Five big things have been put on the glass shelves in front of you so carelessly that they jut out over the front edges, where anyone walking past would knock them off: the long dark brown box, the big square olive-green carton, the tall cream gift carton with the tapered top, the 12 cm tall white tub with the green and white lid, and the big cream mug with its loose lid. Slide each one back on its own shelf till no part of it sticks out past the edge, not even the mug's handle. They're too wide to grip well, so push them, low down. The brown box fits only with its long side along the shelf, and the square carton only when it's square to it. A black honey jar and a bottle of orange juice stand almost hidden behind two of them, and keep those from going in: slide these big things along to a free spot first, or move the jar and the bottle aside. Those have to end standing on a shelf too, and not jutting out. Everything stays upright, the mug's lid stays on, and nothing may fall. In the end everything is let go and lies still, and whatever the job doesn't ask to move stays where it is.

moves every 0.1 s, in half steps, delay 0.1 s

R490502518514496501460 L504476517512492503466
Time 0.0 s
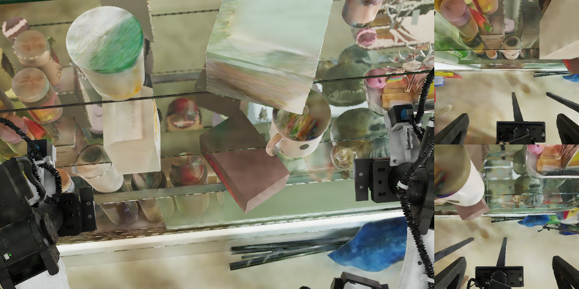C568 R570722324495588548599500511094 L434722312495587548599500510094

R479504538527494500460 L508450535524486504466
R476504542533494502471 L509440541530484505482
R466504537544490504491 L514420544541478508500
R468506531552490506500 L521414542549472510500
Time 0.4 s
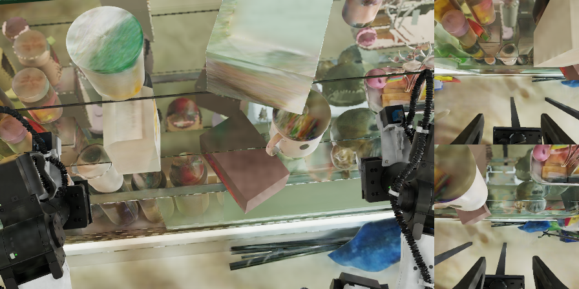C568 R568725327493584554599499514049 L437719316494584554599499512061

R470502524544492506500 L517424531543476508500
R465496525548488507500 L514416526550472506500
R464496532551486510500 L516410528552470504500
R467502527543486510500 L520418529548476505500
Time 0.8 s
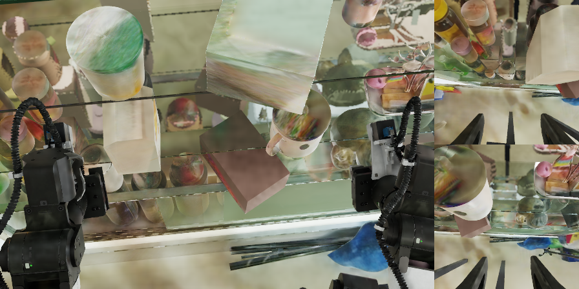C568 R564731329490571570599497517047 L445710322488573567599501516060

R463496524547484511500 L519414531552474504500
R459490527554482513500 L517408533559470504500
R462494522547484511500 L514416528553474502500
R460498519548482513500 L516416526555476503500
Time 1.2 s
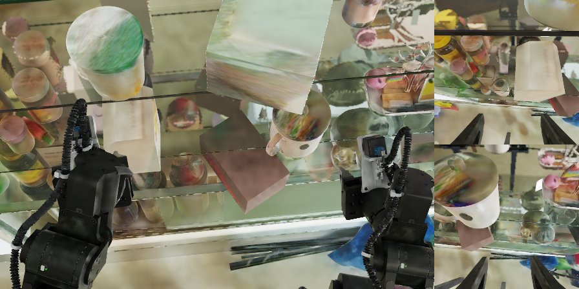C568 R560737329484557580598497521047 L454702327485558580599502517060

R459492519554480513500 L522420528556476505500
R465498516546482513500 L523434524548482505500
R464496514542484512500 L517434523549480503500
R465488516540484512500 L511434521549480503500
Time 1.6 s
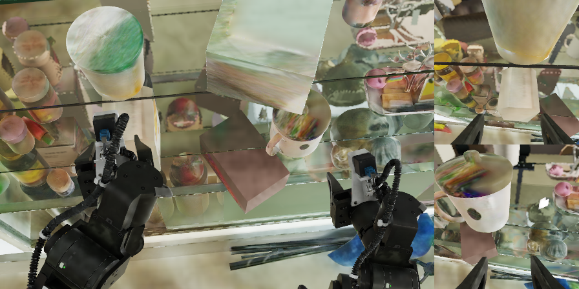C568 R557742331478543587597498526047 L460695330481543589598503520060

R466494513538486511500 L520438519546486505500
R475490510531488509500 L511444513538488503500
R476484507529490509500 L502442509533488502500
R478482507527490508500 L499444504529490501500
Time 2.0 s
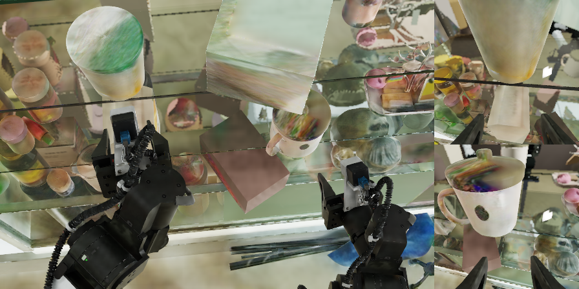C568 R553746332473532591596498529047 L465691334477527594597503523060

R476486505525490508500 L501452502524492502500
R481488504521490507500 L504462501520492503500
R481486502521490505500 L504466501518494502500
R483486502521492505500 L504468501516494502500
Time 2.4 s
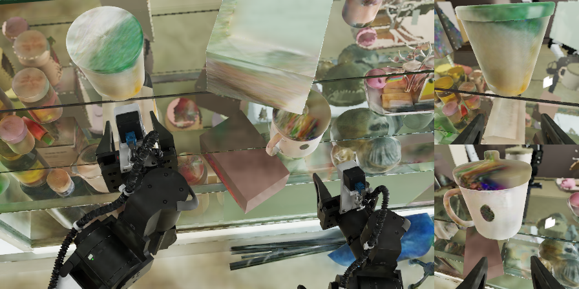C568 R551747333469525592595499532047 L467686335476518595597501524060

R481488502519492505500 L504472501514494501500
R481488502517492506500 L504474501514494503500
R487484501516494504500 L502480500510496502500
R493480503514496503500 L500486500508496502500
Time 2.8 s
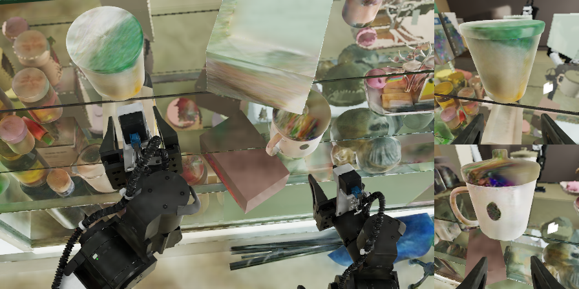C568 R549749333466521592594499535047 L468683335475512596597500525060

R496480501514498503500 L498488500506496501500
R496482501512498503500 L499492498
R494484501510498502500 L499494498
R496484501510496502500 L497494497
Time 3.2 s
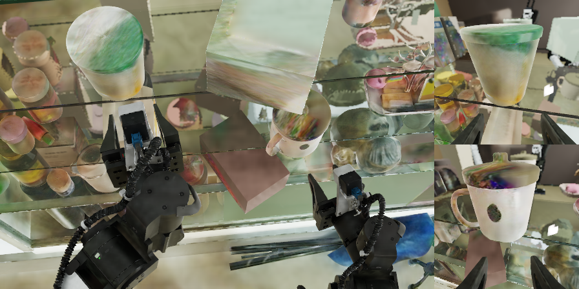C568 R549748333466519592594498535047 L468682335474510596597500526060

R496486501508498502500 L497496497
R496490499506498501500 L499496498
R496494499
hold
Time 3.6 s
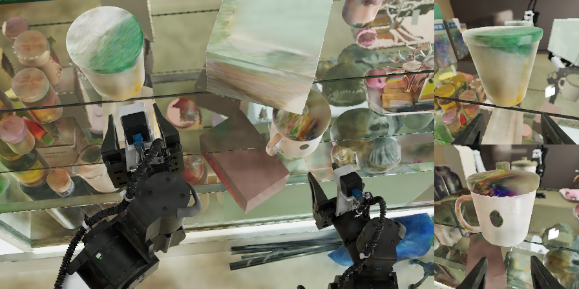C568 R549746333465515593593498535047 L468681335473509596596500527060

hold
hold
hold
hold
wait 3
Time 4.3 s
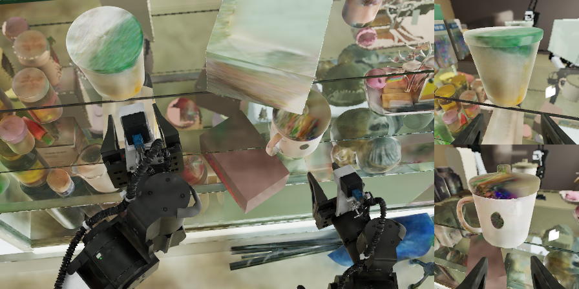C568 R549746333465514592593498536047 L468681335473509596596500527060

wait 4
R498484524508504500500 L502496517500508498500
R495466548516510502500 L506492534503516497500
R496460552518512502500 L509492539503520497500
R494456558518514502500 L503490546502518499500
R496448561520512503500 L501492549502516499500
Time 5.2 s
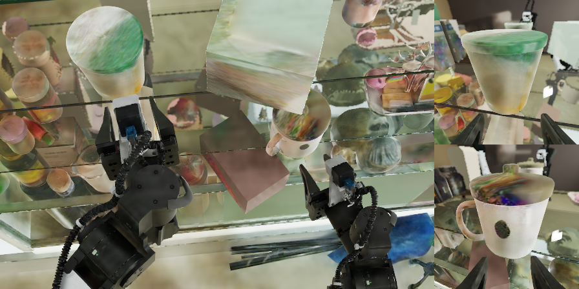C568 R545746338462514592592498538047 L467680338476509597597499525060

R489458563516508502500 L495494554502512500500
R489458563514508503500 L495492554502512500500
R490454561516506504500 L498492553502510499500
R490454561514506503500 L494488550502508499500
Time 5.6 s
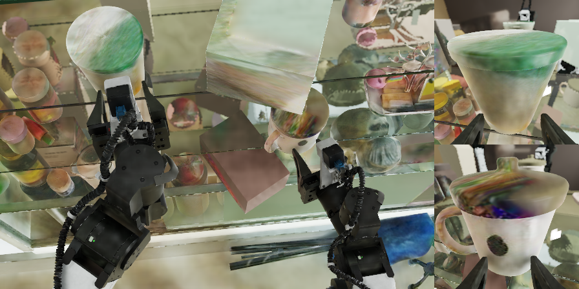C568 R542748347463516591592498538047 L463681345477510597597500523060

R495450546516506502500 L502482535505508497500
R496452542514506501500 L502480533507508497500
R497454540514506501500 L501476531507506497500
R496454544512506501500 L498476533507506497500
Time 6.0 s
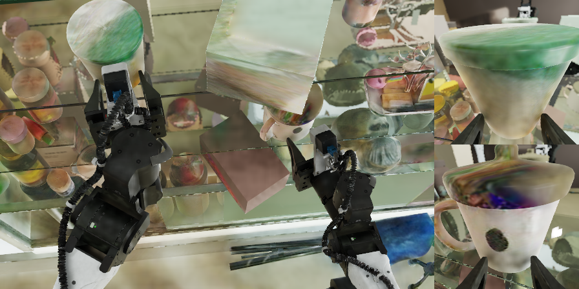C568 R540750353462518591592499539047 L462683350477511597597501523060

R498450534514506501500 L500476527507504497500
R501460529512506501500 L497478520507504497500
R502462527510506500500 L496480518507504497500
R499466529510506500500 L495482519505502497500
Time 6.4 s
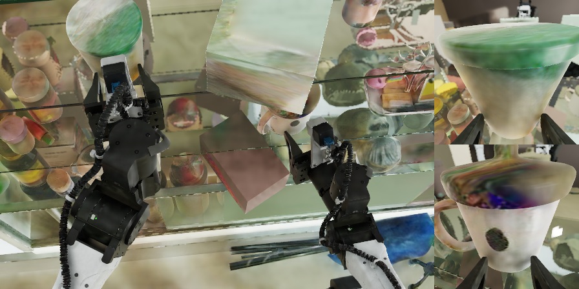C568 R539750356462519591592499539047 L461683353478512597597501522060

R499470529508506500500 L493484521
R499474529506506499500 L493486523
R499476529506506499500 L493486523504500499500
R500476525506506499500 L493486519
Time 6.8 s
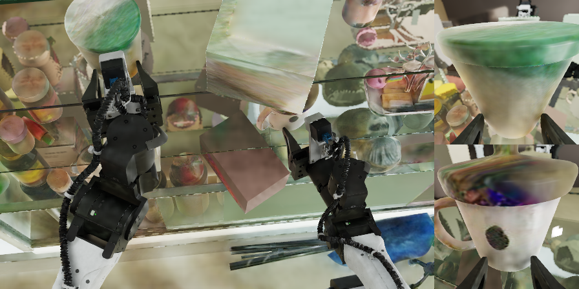C568 R538751359462519590592499539047 L461683355478512597597501523060

R501472521506506499500 L494486515
R502470517508506500500 L495484511
R502468517508506500500 L495482511
R502468517508506500500 L495482511
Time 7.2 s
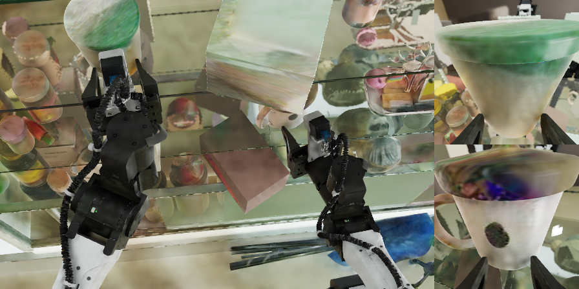C568 R538752359462520590592499539047 L460684355477512597597501523060

R502468517508506500500 L495482511
R503470513508506500500 L498482508
R504474509506504501500 L499482504505502497500
R505484505 L500484500505502497500
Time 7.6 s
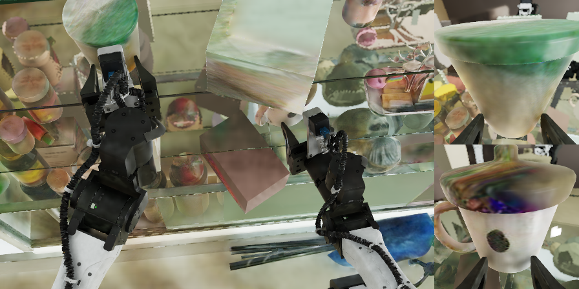C568 R538750361463519591593498538047 L460684357477512597597501523060

R505490503 L502486499
R504496501 L502492499
L502496499
hold
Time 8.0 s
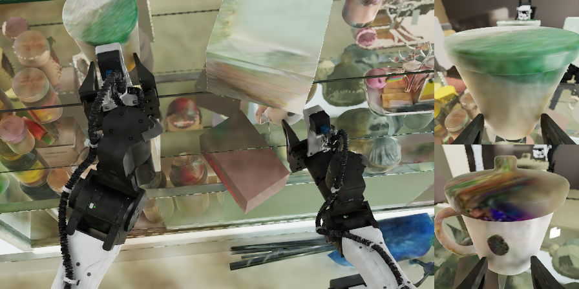C568 R538748361464518591593498537047 L460682357478511597597500522060

R504488484496500499540 L502514474496508499507
R505478468492500498540 L504532448492518500507
R505472454486498497528 L504548423485526501505
R504494458481498495509 L501556426483524502500
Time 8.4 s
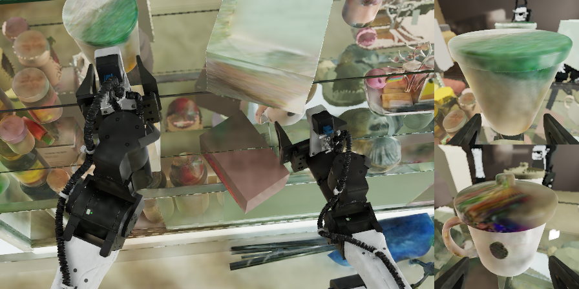C568 R539742360464514592593497536088 L460681354482510598598499518066

R502506455476496496500 L496562431478528505500
R502508449472496495500 L492574437474534506500
R500500447476494496500 L495580441470536507500
R497480442482492496500 L506580440475544509500
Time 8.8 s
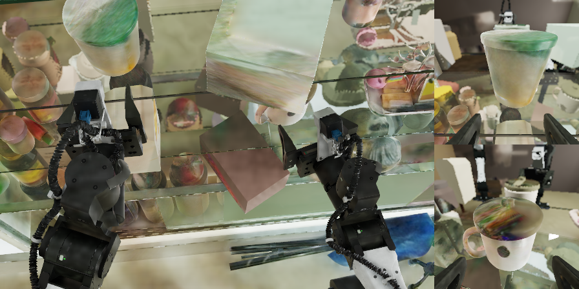C568 R540732353465515592593498536094 L455681341495509599600497506067

R493482441481490495500 L520582443482550508500
R493494445479490495500 L526586453482550508500
R489490444481486495500 L535598463486552509500
R484486445482484496500 L542608471490556508500
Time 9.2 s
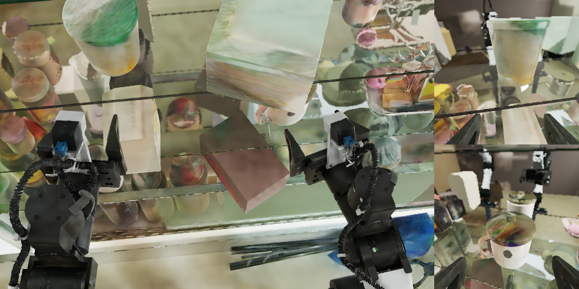C568 R541722346464514592593497537094 L453685334508509599600500492067

R483486449482482496500 L540612477492554506500
R477476451484478498500 L535600482499554506500
R471474456486472499500 L535590484507556506500
R470476460486472497500 L530588487509554506500
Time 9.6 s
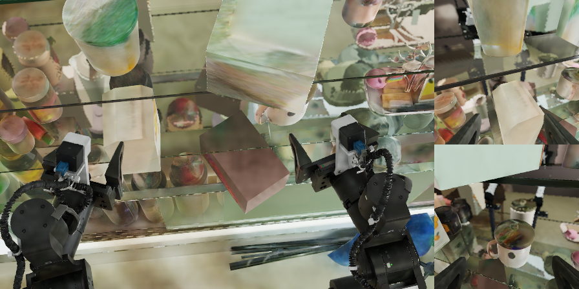C568 R541711340461513591592498540094 L454700331526513596596502473067

R471474466488472497500 L525590490507552504500
R475476478486472497500 L518588492506548501500
R477476486487472495500 L510594494504544499500
R476494490485474494500 L509580496500536498500
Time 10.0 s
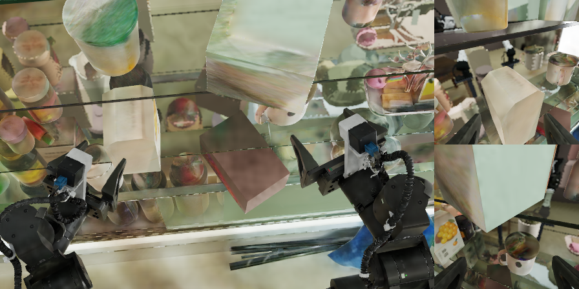C568 R540698336454509588588498547094 L454712331544509589589506456067

R473492492487472495500 L507586497497532495500
R474488496487472495500 L505588497497530493500
R479478501489472495500 L498602500494528490500
R477486501488474497500 L498594500492524490500
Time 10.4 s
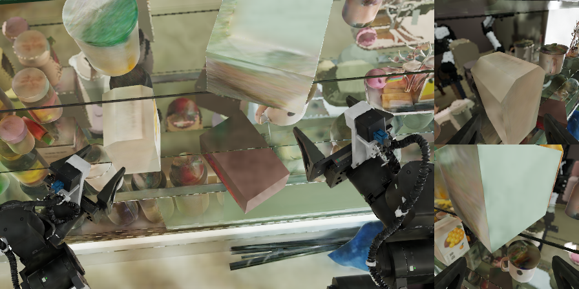C568 R539688337448508585585496553094 L452725332556508582582505443067

R478496499486474497500 L500580498494522490500
R480502499486476497500 L503568495496520493500
R483502502486478497500 L504564493496518491500
R483508502486480497500 L504560491494514490500
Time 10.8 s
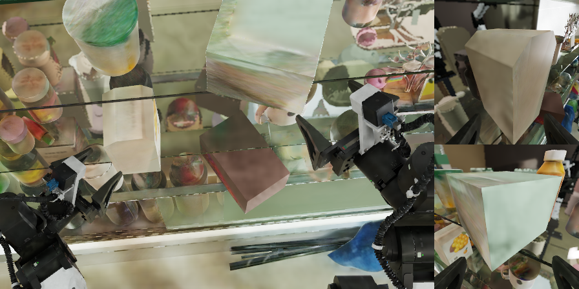C568 R539681338443508582582495557094 L450732334562508578578503437067

R484514500486482497500 L507556489492512490500
R484520498486482497500 L507548489492512490500
R486520499486484499500 L507548489493510488500
R488520499486484499500 L507546489491510488500
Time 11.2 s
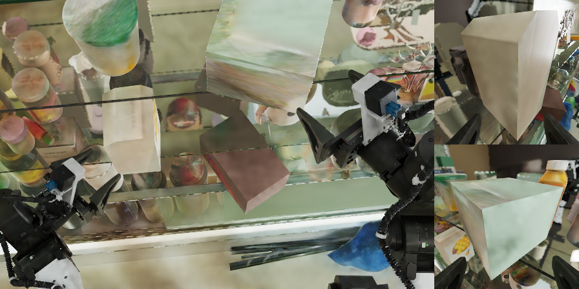C568 R538678339440508580580495560094 L449737335566507575575504434067

R487520501486486499500 L509546488491508488500
R487520501488486499500 L509546488489508487500
R488524499488486499500 L510540486489508487500
R488528497486488497500 L512536484487506487500
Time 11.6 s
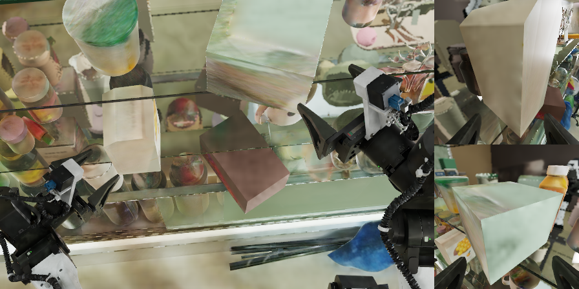C568 R538676340439508579579495562094 L448740335568506573573506432067

R489530495488488497500 L512530484485504484500
R489530495488490497500 L514528485483504484500
R489534495486490499500 L514528485483504484500
R489534495486490499500 L514528485483504484500
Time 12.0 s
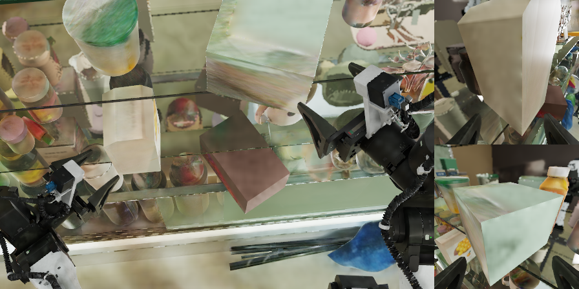C568 R538675340438508578578495562094 L448740335568506573573508432067

R491530496488490499500 L512526484483504484500
R494524499490494500500 L509524488485502484500
R497518503494496501500 L509520490487502487500
R499514504 L506514493490500491500
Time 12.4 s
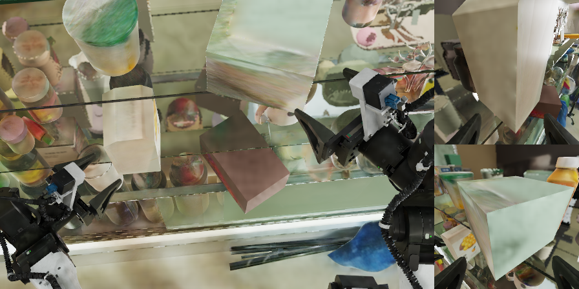C568 R537678339435511575576497565094 L449742334570506572572502430067

R499510504 L500504498495500495500
R501508504
hold
hold
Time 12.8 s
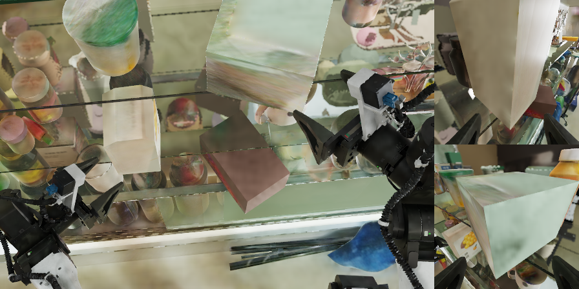C568 R536680339435513575575498566094 L450744333570506571571497430067

hold
R502496500
R502496500
R502496500
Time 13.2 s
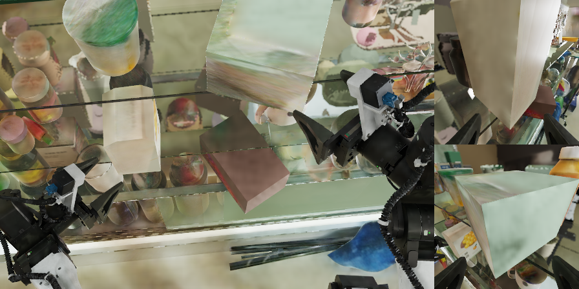C568 R536680339435513575575498566094 L450744333570506571572496430067

hold
hold
hold
R498496500
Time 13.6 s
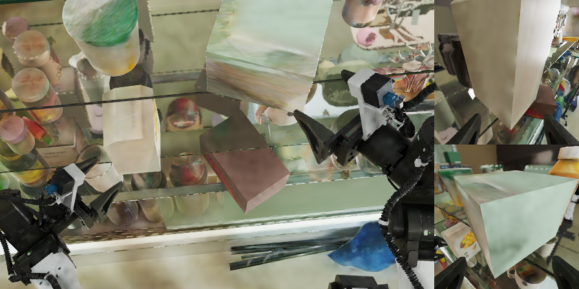C568 R537680339435513575575498566094 L450743333570506571572497430067

hold
hold
hold
hold
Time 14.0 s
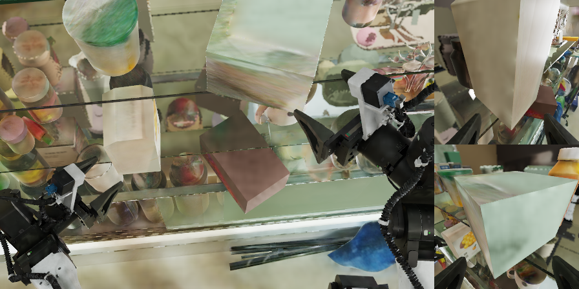C568 R537680340435513575575498566094 L449743333570506571572498430067

hold
hold
R494492525502508500500 L510500525500492500500
R486484550506514499500 L521498548501486502500
R472484557504514501500 L536496556503486505500
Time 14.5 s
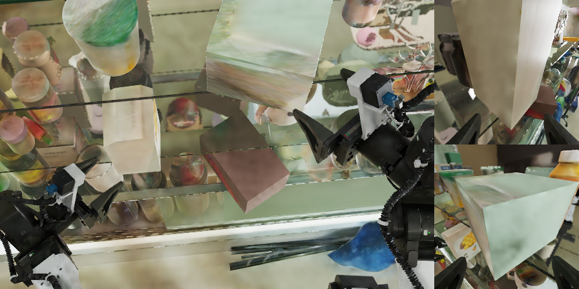C568 R535679340434512575575497566094 L451745334570506571572496430067

R470488557502516500500 L538482558507484506500
R470484540504516501500 L535484545505482505500
R471478526506516501500 L536490537501480502500
R470470515508516502500 L545492525502484500500
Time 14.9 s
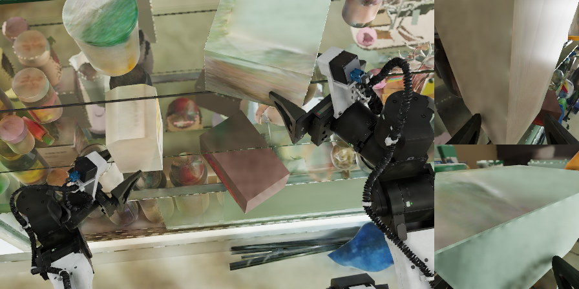C568 R528682348436516575576499565094 L458746340568508573574496432067

R462472514507514504500 L552490516502486500500
R457470508507510504500 L553488512504486501500
R454468503509506504500 L553484512504486501500
R449466498509496506500 L554480515508488502500
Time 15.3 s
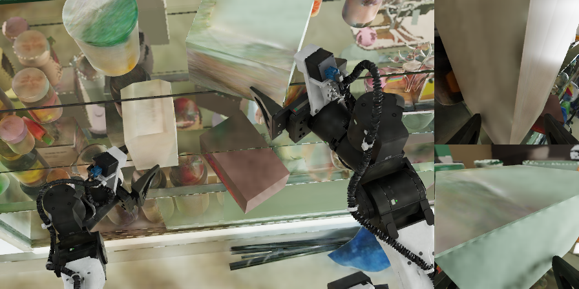C568 R521683350439516578579498562094 L466747343564510576577495436067

R444464493509488506500 L554474515510488500500
R448462496509478506500 L551466520512490501500
R451462501509472504500 L550458524516492500500
R459464509509464504500 L544456533518494500500
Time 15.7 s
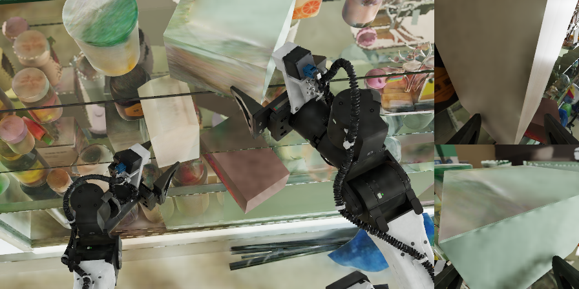C568 R514682350436516575576498565094 L476747344562511578578495438067

R464466514511458505500 L539454542518496500500
R474472523510456502500 L535456551516498500500
R485476529510458502500 L534454557515500499500
R489480537508462502500 L532454557515500497500
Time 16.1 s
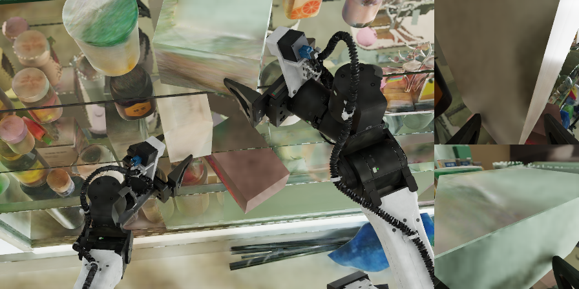C568 R510681356423516562563500578094 L482748350562512578579496438067

R493484537506468499500 L531452553515500497500
R498486534506476499500 L524454547515498497500
R501488531506484499500 L519456540515496499500
R504492528506490499500 L516460535515496499500
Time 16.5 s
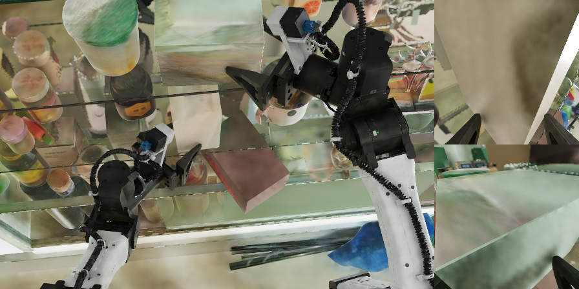C568 R510681360415515550551501586094 L485749354564512576577495436067

R506492526504494499500 L513462532513496499500
R506494528504496499500 L513464532513496499500
R507494530504498499500 L513466530510496500500
R509496533504498499500 L513468530510496500500
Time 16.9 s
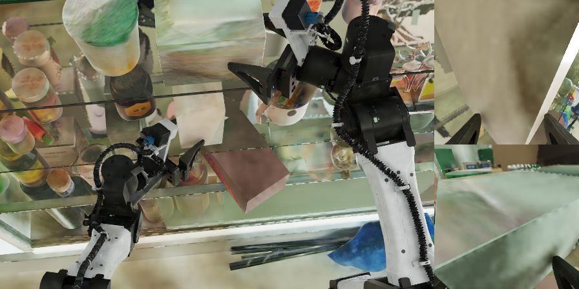C568 R510681362412514545546501589094 L487749356565512575576495435067

R508496535 L512468528510494500500
R506496534505504497500 L510468525510494500500
R507498532505508497500 L507468522510494500500
R507498532505508497500 L508468520510494500500
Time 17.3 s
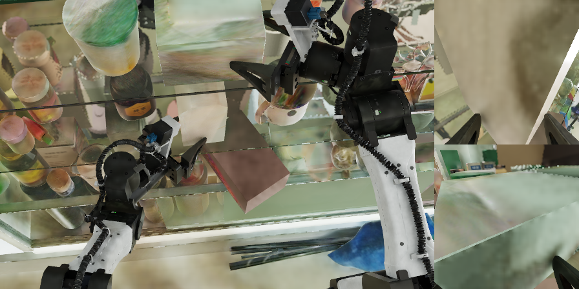C568 R510681362410513541542501591094 L487749358565512575576495435067

R507498530505510497500 L508468520510494500500
R507498530505510497500 L508468520510494500500
R507498530505510497500 L504468517511496498500
R507498530505510497500 L499472512511496498500
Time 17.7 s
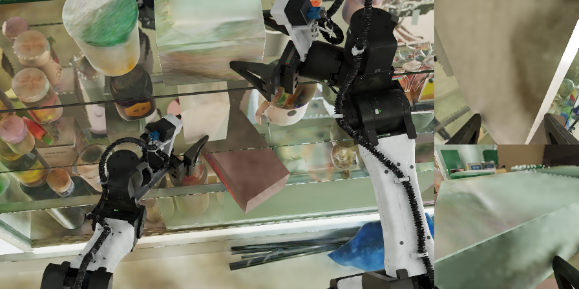C568 R510681363410513541541501591095 L489749359564512576576495436067

R507498530505510497500 L496476509509496498500
R507498530505510497500 L496478507508496500500
R507498530505510497500 L497480505508498500500
R507498530505510497500 L495482505506498499500
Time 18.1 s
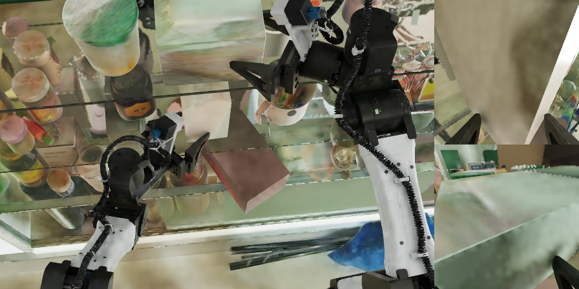C568 R510681363410513541541501591095 L489747360564511576577496436067

R507498530505510497500 L495486503506498499500
R507498530505510497500 L496488501
R507498530505510497500 L496490501
R507498530505510497500 L496492501
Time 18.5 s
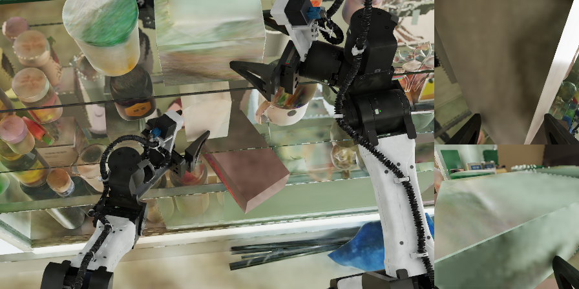C568 R510681363410513541541501591095 L489746360564510576577497436067

R507498530505510497500 L496494501
R507498530505510497500
R507498530505510497500
R507498530505510497500
